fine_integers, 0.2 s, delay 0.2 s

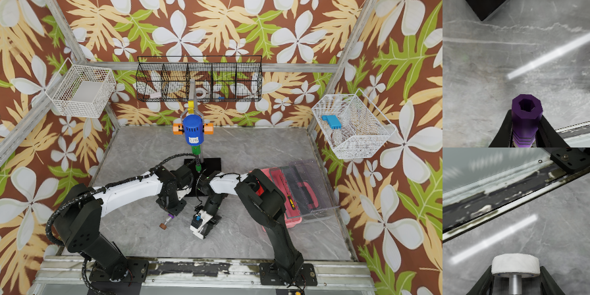R 133 22 26, -67 40 -62, 51 86 0, 46. L 202 129 60, -5 3 -100, -52 -86 0, 25. Camera -127 -66 871, 64 1 -77, 2 -100 0
13268,2180,2630,-5932,-21805,-2914,4632,20168,12938,6048,-30107,8353,811,2468

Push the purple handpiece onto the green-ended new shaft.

13374,1819,2315,-5909,-22018,-2740,6634,20160,12944,6038,-30105,8355,811,1184
